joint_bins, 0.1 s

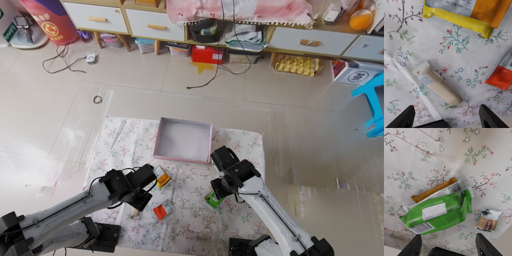R joints 34 84 64 -70 0 7, 205 -174 113, 1 0 -100, 45 -89 1, 64. L joints -47 78 51 -63 0 -22, 143 157 78, -1 1 -100, -42 -91 -1, 75. Camera 70 -48 920, 41 3 -91, 10 -99 2

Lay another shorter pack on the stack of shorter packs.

116 121 124 126 128 120 175 120 134 130 132 128 129 205
